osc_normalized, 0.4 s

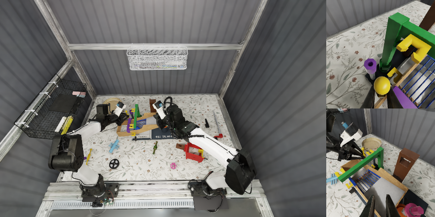R 340 -15 259, 64 64 -42, 70 -71 -1, 16. L 432 200 133, 60 -59 -54, -68 -73 4, 15. Camera -119 -55 894, 63 0 -78, -1 -100 -1

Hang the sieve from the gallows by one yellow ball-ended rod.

[0.000, 0.000, 0.000, 0.000, 0.000, 0.000, 0.67, 0.000, -0.009, -0.008, 0.006, -0.002, 0.007, 1.00]
